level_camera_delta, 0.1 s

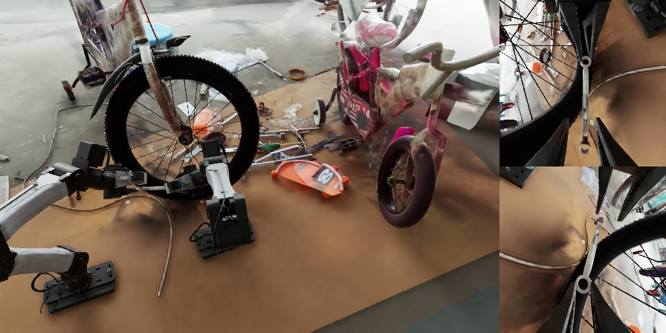R -253 865 724, -86 51 8, -31 -64 71, 22. L -372 820 695, 47 74 49, 6 52 -85, 37. Camera 989, 0 73 69, 100 0 0

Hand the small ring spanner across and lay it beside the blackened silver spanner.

R497492499501499505478 L501503497498501499501
